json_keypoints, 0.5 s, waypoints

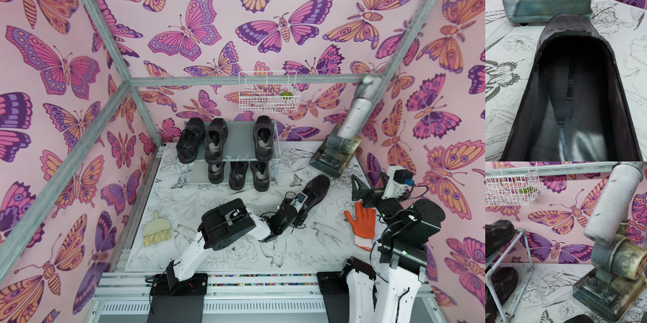R 233 -326 351, 99 10 -4, 9 -99 -3, 92. L 291 -181 54, 67 -66 -34, -71 -71 0, 69. Camera -127 65 868, 64 0 -77, -1 -100 -1
{"right": {"points": [113.6, -337.2, 355.4, 227.6, -269.7, 352.9, 238.3, -381.5, 349.0]}, "left": {"points": [211.4, -101.9, 95.5, 260.0, -212.8, 54.3, 322.6, -150.1, 54.6]}}

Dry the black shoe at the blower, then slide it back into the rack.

{"right": {"points": [113.7, -337.2, 355.5, 227.6, -269.7, 352.9, 238.4, -381.5, 348.8]}, "left": {"points": [216.0, -110.4, 198.7, 281.7, -203.2, 153.8, 314.1, -168.7, 154.8]}}
